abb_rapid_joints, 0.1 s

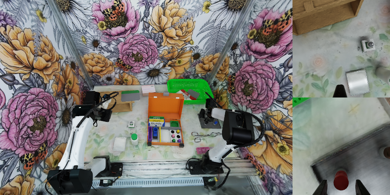R joints -13 97 49 -16 8 15, 353 -409 37, 41 -24 -88, -50 -86 0, 39. L joints 1 64 69 -68 7 15, 253 291 235, 46 -12 -88, -25 -97 0, 0. Camera -155 65 881, 65 -2 -76, -2 -100 0
T_ROB_R: MoveAbsJ [-13.5,96.6,48.8,-15.7,8.2,15.4], vmax, fine, tool0;
T_ROB_R: g_MoveTo 39.3;
T_ROB_L: MoveAbsJ [1.5,63.6,69.1,-68.4,7.5,14.8], vmax, fine, tool0;
T_ROB_L: g_MoveTo 0.0;

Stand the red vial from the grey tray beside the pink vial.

T_ROB_R: MoveAbsJ [-13.7,97.1,49.9,-15.6,8.1,15.0], vmax, fine, tool0;
T_ROB_R: g_MoveTo 39.9;
T_ROB_L: g_MoveTo 0.1;
